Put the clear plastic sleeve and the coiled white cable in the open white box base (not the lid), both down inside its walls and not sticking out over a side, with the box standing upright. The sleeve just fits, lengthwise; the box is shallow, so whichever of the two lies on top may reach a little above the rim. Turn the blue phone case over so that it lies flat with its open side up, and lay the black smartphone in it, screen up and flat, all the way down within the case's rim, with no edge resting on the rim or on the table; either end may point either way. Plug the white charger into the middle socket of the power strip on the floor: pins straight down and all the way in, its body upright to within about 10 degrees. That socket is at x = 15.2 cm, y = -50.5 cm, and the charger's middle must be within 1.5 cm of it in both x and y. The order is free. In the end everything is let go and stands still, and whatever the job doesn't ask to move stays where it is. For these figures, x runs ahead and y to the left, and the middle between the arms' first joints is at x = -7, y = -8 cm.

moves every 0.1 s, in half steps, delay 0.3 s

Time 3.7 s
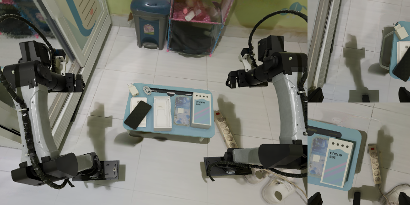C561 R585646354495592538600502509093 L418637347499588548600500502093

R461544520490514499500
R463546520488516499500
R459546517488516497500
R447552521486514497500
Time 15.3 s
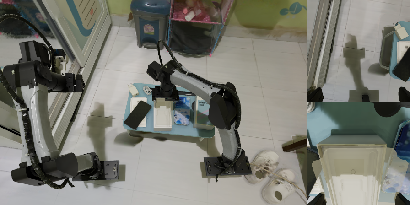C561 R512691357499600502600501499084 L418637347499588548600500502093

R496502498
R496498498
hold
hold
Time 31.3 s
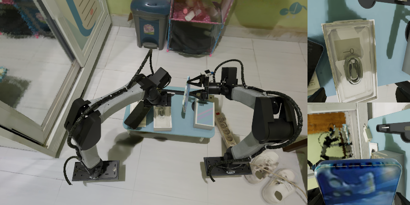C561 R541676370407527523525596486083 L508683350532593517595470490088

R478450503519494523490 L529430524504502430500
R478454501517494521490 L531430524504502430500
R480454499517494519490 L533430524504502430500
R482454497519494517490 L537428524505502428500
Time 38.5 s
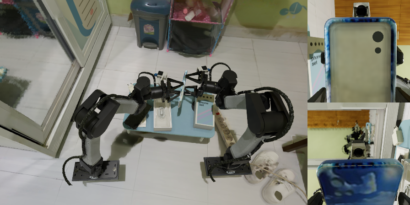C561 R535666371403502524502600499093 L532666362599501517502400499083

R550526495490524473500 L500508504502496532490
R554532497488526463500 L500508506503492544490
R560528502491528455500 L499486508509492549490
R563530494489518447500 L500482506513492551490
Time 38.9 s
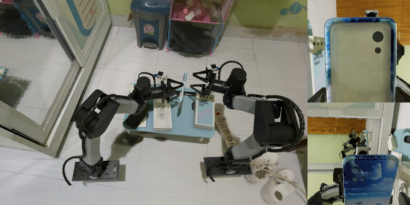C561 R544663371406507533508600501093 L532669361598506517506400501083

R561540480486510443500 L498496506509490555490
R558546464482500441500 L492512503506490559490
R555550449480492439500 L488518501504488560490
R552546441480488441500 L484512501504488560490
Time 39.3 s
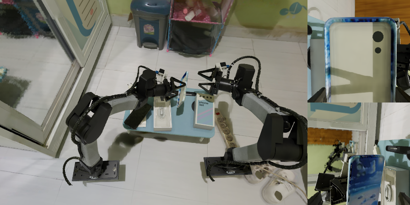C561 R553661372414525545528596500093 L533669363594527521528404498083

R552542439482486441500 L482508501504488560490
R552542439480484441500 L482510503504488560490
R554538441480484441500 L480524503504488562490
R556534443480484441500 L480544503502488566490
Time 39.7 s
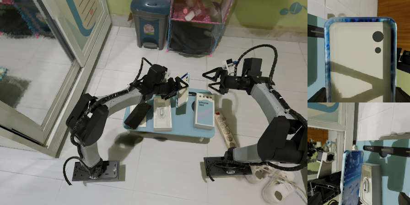C561 R561662370425549544554584499093 L534671364583550526553415497083

R558536444480486443500 L478554501500488568490
R560536444478486442500 L480554503500486566490
R560532444480486443500 L478550503502486566490
R560524446482486443500 L480550503502486566490
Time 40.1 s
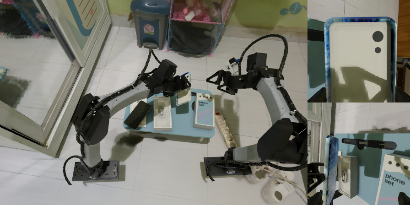C561 R569663364442572538578562502093 L535673365563571532576435496083

R559522448482486443500 L478552501502486566490
R559516448484486441500 L478552501504486566490
R557510448484484441500 L472554498504484566490
R555506447486484441500 L470554500504484566490
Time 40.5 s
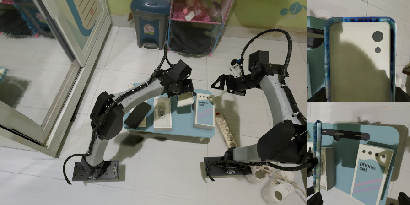C561 R578666359463587531592538503093 L538680367540584536591458499083

R559506448486486441500 L466556498504484568490
R545506457487490457500 L458558493501486554490
R530506466488494473500 L445560484497488542490
R516510473487496485500 L433550478494488534490
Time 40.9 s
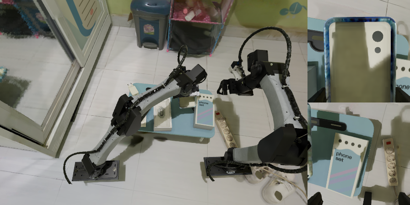C561 R584666355483595527599515508093 L542687369519590540598479500083

R507510478489496491500 L458518491501490516490
R503508480488496495500 L482480505510492503490
R501508480490496497500 L491462511512492497490
R499508482490498499500 L493458512512492495490
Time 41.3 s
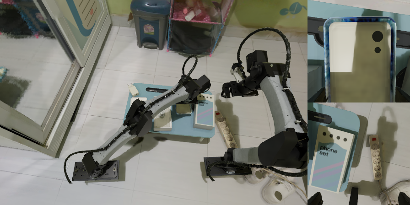C561 R588666353496596526599502510093 L538703366498593535600501502083

R499506488494498500500 L491464509510492497490
R498504494 L488470507508492499490
L490470507508494499490
L488468505508494499490
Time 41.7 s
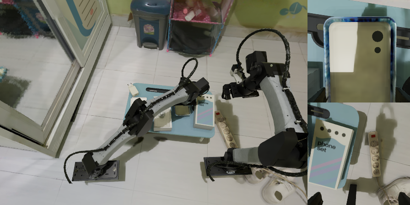C561 R589666351497597523599501512093 L537706366497593536600502503083

L488462503508494499490
L490454505508494499490
L490452505508494499490
L488452505508494499490
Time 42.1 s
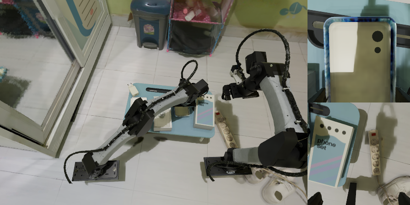C561 R589666350497598522599501512093 L537709366497593537600502503083

L488452505508494499490
L490458503506494500490
L492472503504496500490
L492492499
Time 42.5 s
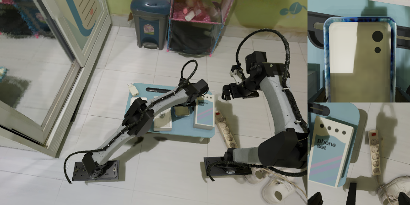C561 R589666350497598522599501512093 L537706367498592538600500504083

L492502497
L496502496
L498502498
hold
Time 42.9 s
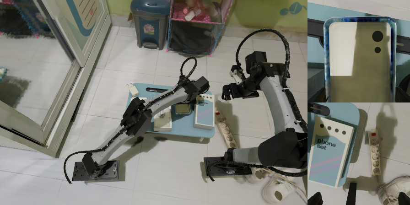C561 R589666350497598522599501512093 L537702368498591541600499506083

hold
hold
hold
L504522500
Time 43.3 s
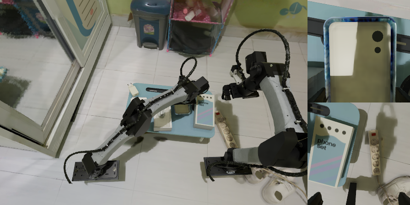C561 R589666350497597522599501512093 L536702367497592540600500506083

L506542500
L504548500498500500490
L506540504
L510526507
L508526503
L506522500
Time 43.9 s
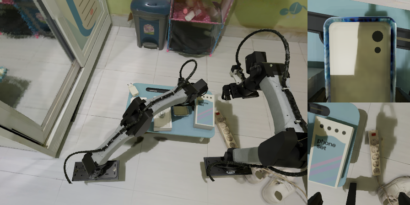C561 R589667350497598522599501512093 L535707367496592539600502506083

L504522498
L504520498498500500514
L504518500498500498507
L504518500
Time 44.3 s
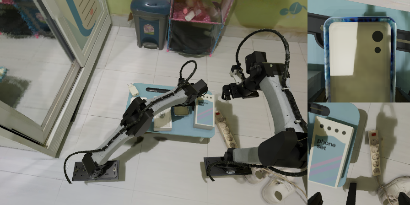C561 R589667350497598522599501512093 L536708367497592540600501506083

L502518498
L502514496
L500512496
L500512496
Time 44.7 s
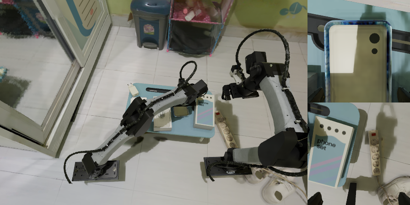C561 R589667350497598522599501512093 L536708368498591541600500506090

L500482494502500502500
L499450492506500502500
L498420494510500503500
L498418496512500501500
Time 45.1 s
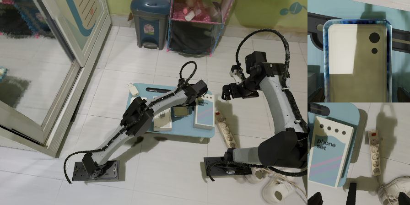C561 R589667350497598522599501512093 L536709367498592540600500506090

L496400498514500501500
L488390495516498501500
L488372495518498501500
L486388495516498501500
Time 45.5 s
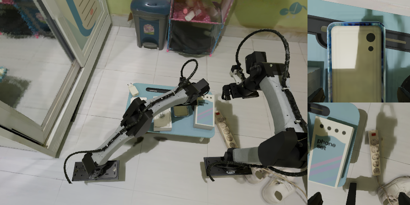C561 R589667350497598522599501512093 L537704366498591541600500506090

R470506500498506502500 L465406482510500501500
R442512500498512504500 L440428468504500504500
R420516499498516506500 L424434461500500504500
R442512500498520504500 L451434479504500496500
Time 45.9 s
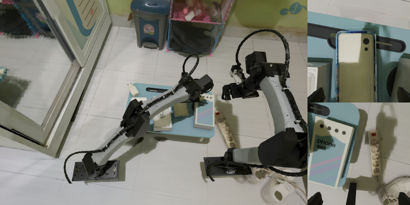C561 R588667350497598522599501512093 L537691365498589546600499506090

R446510505500526504500 L453446479503502492500
R439512506500528504500 L448462473498504494500
R428514505500528504500 L432470464494504496500
R442512504500524504500 L449466477496504494500
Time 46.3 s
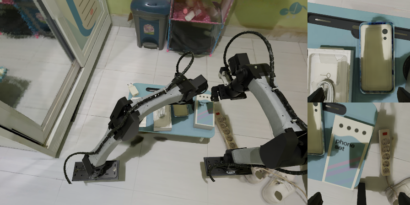C561 R575669350495598520599503510093 L526684358495590544600503506090

R445512507500528504500 L449462481497504492500
R439512506500530504500 L445466476496504494500
R427514507500530504500 L430472467492504496500
R439506510502524504500 L446472474494504496500
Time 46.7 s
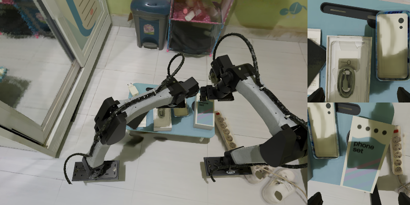C561 R564672349494598518600505504093 L516683352495592540600504505090

R441500514506526506500 L443470478496504494500
R435496518506528506500 L437476480496504496500
R423498517506528506500 L421480475494504498500
R435498516506524506500 L439476484496504498500
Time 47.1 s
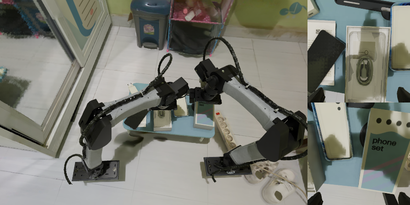C561 R553676348495599515600506495093 L506680347496593536600503505090

R439500516506526506500 L439476488498506496500
R435498516506526506500 L433482488500506498500
R421502517504528506500 L415486485498506500500
R435500514504522504500 L434480492
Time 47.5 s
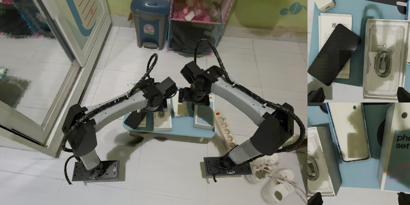C561 R540678348494599515599508486093 L495678344497594534600501505090

R437502514504524504500 L436480496502506498500
R435500516504526504500 L432486496502508498500
R421502517504526506500 L416490493500506500500
R437502512504522504500 L436486496502506498500
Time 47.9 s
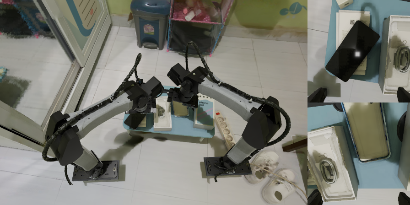C561 R529680348493599515597510479093 L483677342497595532600502505090

R439504510504522504500 L440484496502508498500
R435502512504524504500 L434488494502510500500
R421504515504526506500 L418490495500508500500
R437504510502522504500 L436488496502508500500
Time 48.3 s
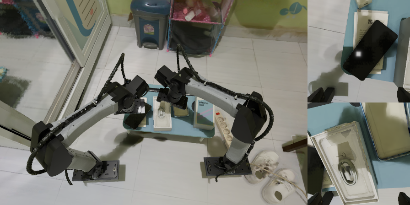C561 R516682349492599515594512469093 L470676340497595532600501506090

R439506510502522502500 L438486494502510500500
R437504512502524504500 L435492490500512500500
R423506511502524504500 L418492491500508500500
R444508504500520500500 L437490490500510500500
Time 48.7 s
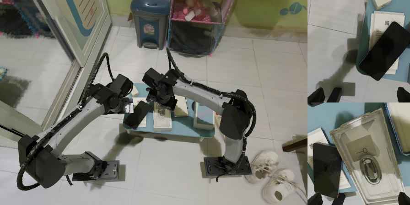C561 R505684349491598515592515463093 L459675340497594533600501507090

R446512505500520500500 L441490490500512500500
R446516505498522498500 L435494488498514500500
R433518508498522498500 L419494487498512502500
R450518503498518496500 L441494488498514502500
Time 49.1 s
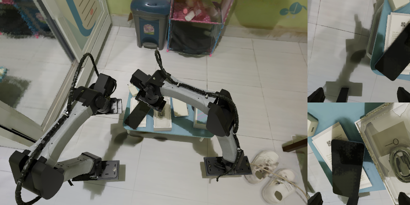C561 R492686350488598516588519456093 L447674339497594533600500508090

R470538498497514490500 L447492489500516500500
R486556497493512484500 L441494488500516500500
R484568501493508482500 L427492487500512500500
R490562501495506482500 L444492490500514500500
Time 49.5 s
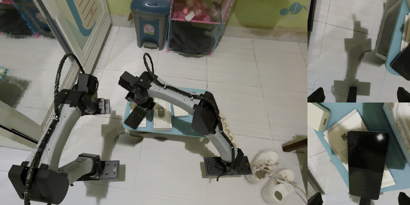C561 R479690350487598515584519449093 L434673338497595532600501508090

R506538496497504484500 L458492493500518500500
R514508499501504488500 L466490496502518498500
R514490505502504494500 L464490498502514498500
R512490507504504494500 L470488502502512498500
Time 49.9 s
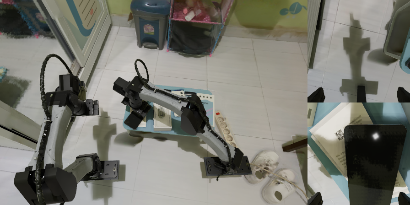C561 R475700350493599512583513446093 L423673337496595531600501509090

R514496507502504494500 L478486505504512498500
R512496507502504494500 L484484507506512500500
R510498505 L486482507506510500500
R508502504 L485482509506510500500
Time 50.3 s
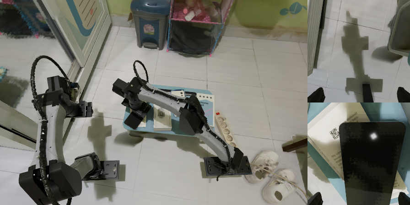C561 R476700350494599511583511445093 L416674335498595530600500507090

R508508503 L483482509506508498500
R504506502 L484482507506506498500
L490482507506506498500
L495482510506506500500
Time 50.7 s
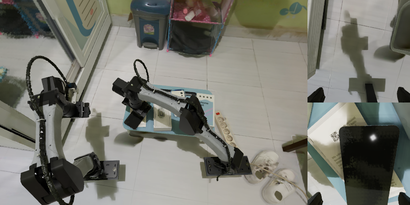C561 R477700350496599512583510445093 L413674335498595530600500505090

L499484510506506500500
L499484510504506498500
L501484510504506498500
L501484510506506498500
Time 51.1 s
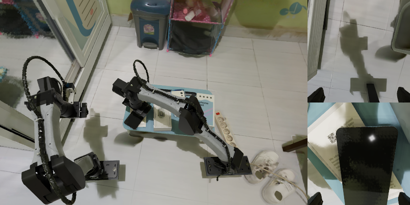C561 R477700350497599512583509445093 L412673335498595530600500505090

L500488506504504500500
L500492502
L500494502
hold
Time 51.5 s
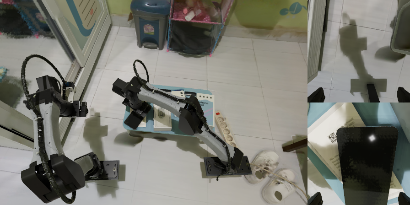C561 R477700350497599512583509445093 L412672336499595531600500503090

hold
hold
R500514496498498498500
R501524492498498496500
